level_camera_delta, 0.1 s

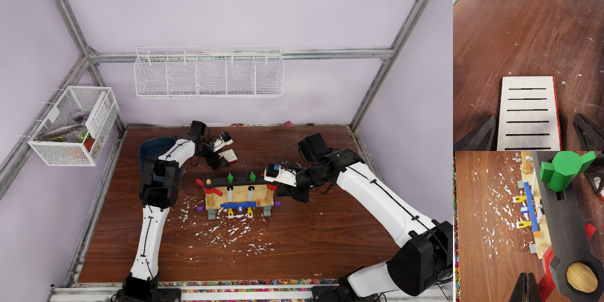R 167 692 390, -56 82 8, 14 0 99, 0. L -16 864 666, 67 70 25, 37 -2 -93, 85. Camera 886, 0 78 63, 100 0 0

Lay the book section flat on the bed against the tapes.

R506505501499500496500 L498506504501498502501
